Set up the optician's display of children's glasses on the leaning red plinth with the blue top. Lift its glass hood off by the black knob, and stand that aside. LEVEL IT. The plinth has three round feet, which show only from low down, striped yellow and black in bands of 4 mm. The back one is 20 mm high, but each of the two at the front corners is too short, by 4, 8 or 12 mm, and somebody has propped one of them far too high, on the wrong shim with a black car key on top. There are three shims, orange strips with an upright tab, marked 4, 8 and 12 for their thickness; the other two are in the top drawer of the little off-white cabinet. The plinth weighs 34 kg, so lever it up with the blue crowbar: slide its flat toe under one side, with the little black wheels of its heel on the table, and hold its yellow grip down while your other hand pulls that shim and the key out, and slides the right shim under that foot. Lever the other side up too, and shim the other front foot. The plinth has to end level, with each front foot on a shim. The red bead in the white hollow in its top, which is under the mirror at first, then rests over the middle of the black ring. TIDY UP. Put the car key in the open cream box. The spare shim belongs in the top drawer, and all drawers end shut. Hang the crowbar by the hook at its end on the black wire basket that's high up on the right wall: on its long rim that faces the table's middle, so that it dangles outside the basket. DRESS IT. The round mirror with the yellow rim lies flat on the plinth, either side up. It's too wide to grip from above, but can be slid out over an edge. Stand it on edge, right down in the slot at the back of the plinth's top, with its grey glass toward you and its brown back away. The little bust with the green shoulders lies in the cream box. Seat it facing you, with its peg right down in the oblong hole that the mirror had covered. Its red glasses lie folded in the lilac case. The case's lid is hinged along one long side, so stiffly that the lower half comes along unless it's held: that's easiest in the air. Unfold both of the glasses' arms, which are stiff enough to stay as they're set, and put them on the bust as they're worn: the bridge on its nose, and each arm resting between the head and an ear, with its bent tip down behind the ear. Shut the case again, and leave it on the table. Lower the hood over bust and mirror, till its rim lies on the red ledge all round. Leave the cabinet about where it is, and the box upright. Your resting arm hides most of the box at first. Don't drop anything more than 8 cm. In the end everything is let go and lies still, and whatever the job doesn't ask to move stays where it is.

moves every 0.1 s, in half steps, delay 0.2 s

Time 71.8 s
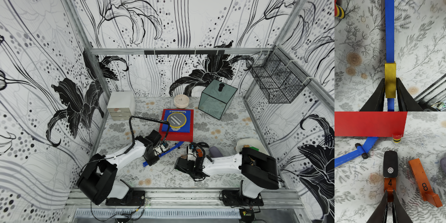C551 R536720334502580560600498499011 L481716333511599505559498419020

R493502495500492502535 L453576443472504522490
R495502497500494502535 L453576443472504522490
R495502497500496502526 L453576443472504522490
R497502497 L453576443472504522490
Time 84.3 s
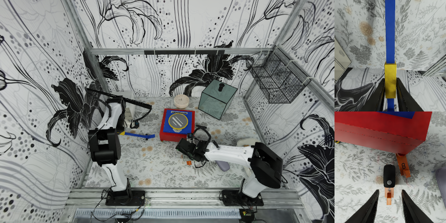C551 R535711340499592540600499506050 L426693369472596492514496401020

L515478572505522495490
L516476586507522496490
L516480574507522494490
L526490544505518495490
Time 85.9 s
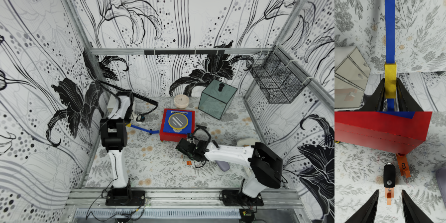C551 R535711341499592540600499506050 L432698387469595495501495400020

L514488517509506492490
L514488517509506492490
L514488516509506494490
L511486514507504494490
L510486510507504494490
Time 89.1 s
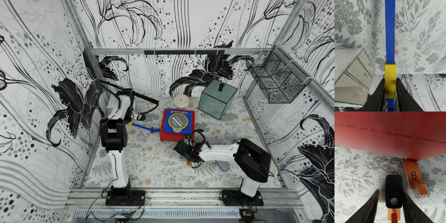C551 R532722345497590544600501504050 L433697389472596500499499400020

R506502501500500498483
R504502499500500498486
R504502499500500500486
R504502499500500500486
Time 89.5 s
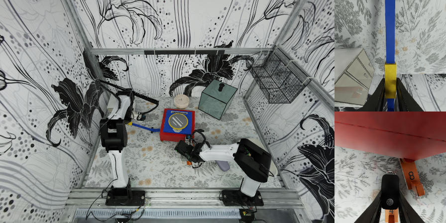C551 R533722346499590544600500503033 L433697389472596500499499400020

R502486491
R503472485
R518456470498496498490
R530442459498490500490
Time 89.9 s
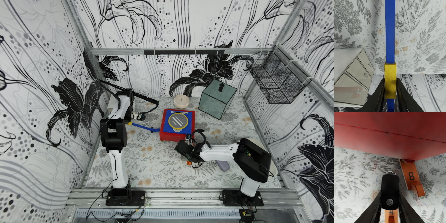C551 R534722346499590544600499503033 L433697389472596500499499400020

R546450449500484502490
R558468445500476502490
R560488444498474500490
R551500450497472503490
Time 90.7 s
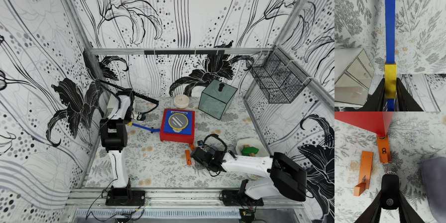C551 R553718333496590543598495518033 L433697389472596500499499400020

R483508497500492510490
R478510501500494510490
R478512501500496510490
R480510502500496510490
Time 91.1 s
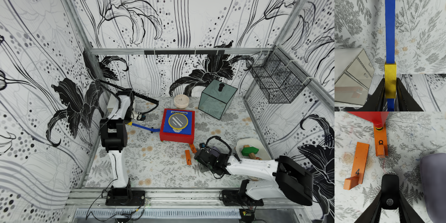C551 R555720331494590542597495523033 L433697389472596500499499400020

R480510502500496510490
R480510502500498510490
R478510503500498508490
R480504500500498508490
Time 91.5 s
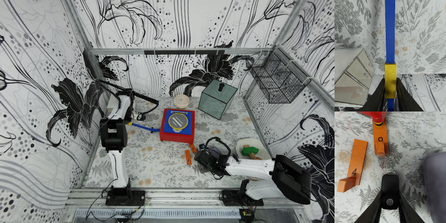C551 R556722331493590543597496524033 L433697389472596500499499400020

R480500500500498508490
R483500497497498507490
R485500497497498507490
R485500497497498507518
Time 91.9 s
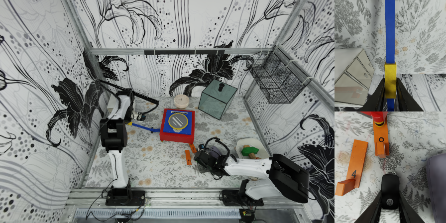C551 R555723331493590543597497524033 L433697389472596500499499400020

R487500497497498507518
R487500497497498505514
R491498496
R493498497
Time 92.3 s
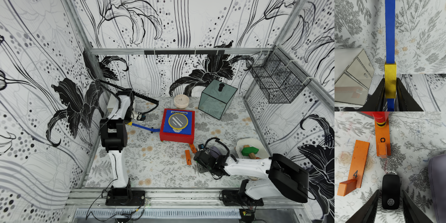C551 R554724331491590543597498524049 L433697389472596500499499400020

R496496501
R496496501
R497496503
R497496503
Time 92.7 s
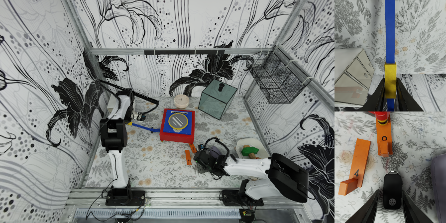C551 R553724331490590542597499525049 L433697389472596500499499400020

R497496503
R497496503
R497496503
R497496503
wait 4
R504482491
R506464482
R480442476509508502486
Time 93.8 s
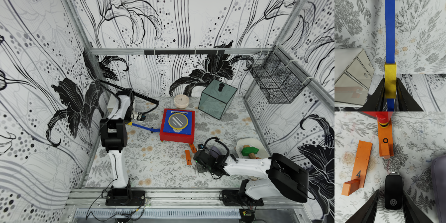C551 R553723331490590542597500525049 L433697389472596500499499400020

R458430476517516504486
R448450485521522502491
R463472500520528500500
R481494508520528496500
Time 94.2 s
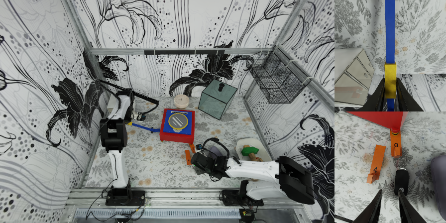C551 R546715327486588546597502525036 L433697389472596500499499400020

R488496511518524496500
R486490511516520499500
R488488513515516501500
R492490510514514499500
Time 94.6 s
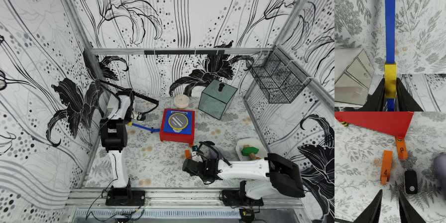C551 R540713326492585553599500515036 L433697389472596500499499400020

R496494509512510497500
R493496508512510497500
R493494508512510497500
R493494508510508498500
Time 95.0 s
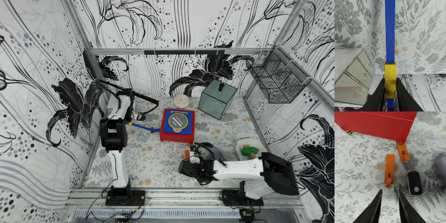C551 R537712327493582556599501510036 L433697389472596500499499400020

R499494506510506498500
R506496507507504496500
R509498504507502494500
R509498504505502495500
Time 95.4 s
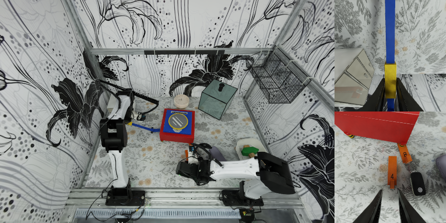C551 R534712328494580559600502507036 L433697389472596500499499400020

R509498504505502495500
R509498504505502495500
R507500503
R504500501
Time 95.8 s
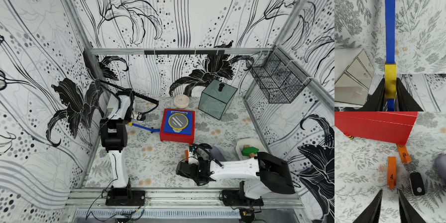C551 R535711328495580560600501506036 L433697389472596500499499400020

hold
hold
hold
hold
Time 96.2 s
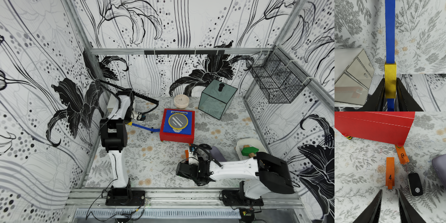C551 R535711328497579561600499506036 L433697389472596500499499400020

R499512504 L511506502498500502490
R498522511 L519512502499500504490
R499530513 L529512502
R501534512 L531514502
R507534513 L527516500497498505490
R508526510 L518516498
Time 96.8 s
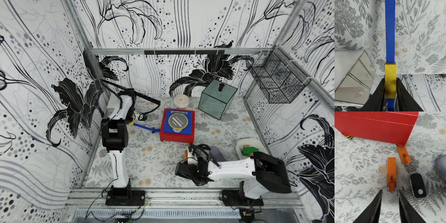C551 R534713329497579562600500506036 L436697389471596500498500400020

R506524509 L520516500
R506522507 L526518498
R508528509 L530520498
R510530508 L535522499
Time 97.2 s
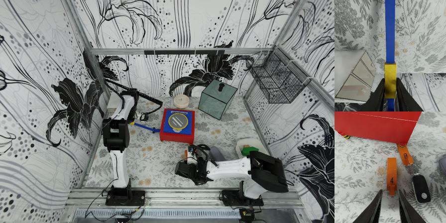C551 R534716330496578562600500505036 L437696390467595501498500400020

R509526506 L535522499495498495490
R509520504 L533524499494500493490
R509514502 L530526498496500491490
R511514502 L528526498496500491490
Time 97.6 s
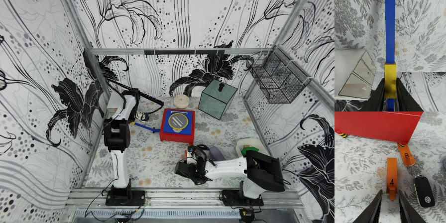C551 R534718331497578562600500505036 L438696389465594501498500400020

R510514500 L528524498496500491490
R512514499 L526524498496500491490
R510512498 L522522497496500491490
R503508497496498499465 L508516498497498495490
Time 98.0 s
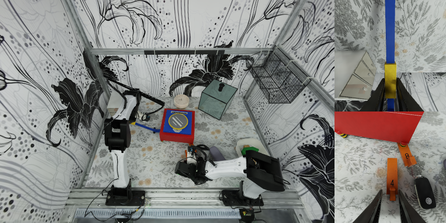C551 R534719331497578562600500505036 L440697390466594501498500400020

R500504498498498500465 L496510499
R500502498498500500486 L492504500
R500502498498500500490 L490500500
R500502498498500500490 L490500500
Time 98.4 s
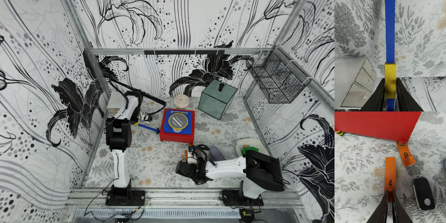C551 R535720332497578562600499506011 L444699389470596499498499400020

R500502498498500500490 L492500500
L492500500
L494500499
L494500499
L494500499
L496500499
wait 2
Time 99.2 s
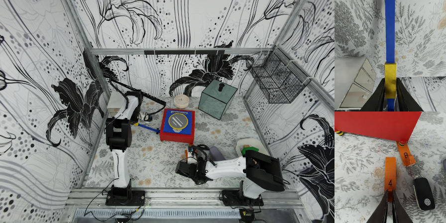C551 R535720332497578562600499506011 L443699389470595499498499400020

hold
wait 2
R489494506502496500490 L489534498495500478490
R476488513504494499490 L478570494492500455490
R456488522504490501490 L484586485485500456490
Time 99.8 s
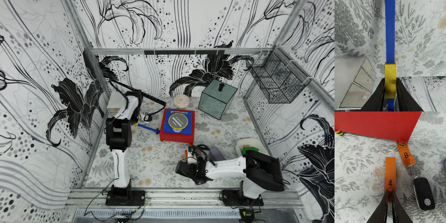C551 R535720332497578562600499506011 L443700389470595499498498400020

R436488526504486501490 L499586478479504470490
R425488530504482501490 L495616466470504474490
R421488531504482501490 L487648450461502470490
R423488533504482501490 L482666446460502466490
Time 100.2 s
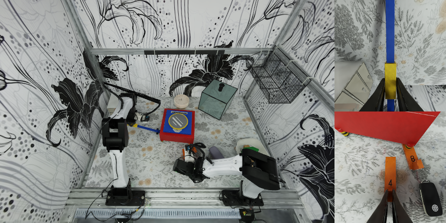C551 R530720334495579561600499510011 L442703388485599498500498400020

R423490533506482501490 L477684440456502465490
R425490532506480501490 L477674441457502472490
R425488532506480501490 L483662440457504481490
R423490533507482503490 L487648441459504490490
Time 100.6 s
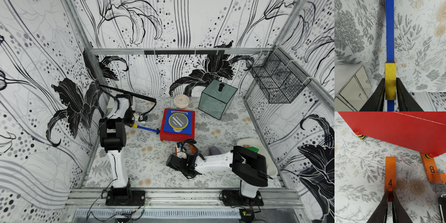C551 R519720338490580560598499518011 L441706388498600498500498400020

R423490533506482501490 L489640441460504494490
R429490532506484501490 L489638441460504496490
R437490530506484501490 L489638441460504496490
R458490521506490501490 L489636441458506497490
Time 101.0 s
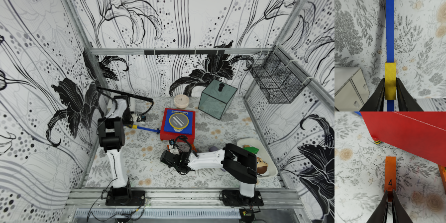C551 R510720342485579559597500525011 L440708388503600498500498400020

R474492514506494501490 L489636441459504499490
R482492520506496501490 L489636441459504499490
R480492531506498501490 L489636441459506499490
R476492542506500501490 L489636441459504499490
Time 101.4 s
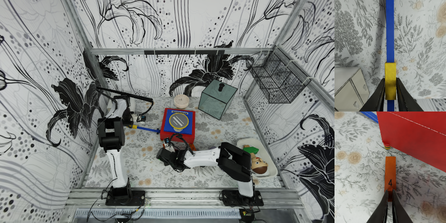C551 R503720344481580558595500531011 L440708388503600498500498400020

R478492548506500501490 L489636441459504499490
R479494547508500500490 L489636441459504499490
R481494547508500498490 L489636441459504499490
R481494547508500498490 L489636441459504499490
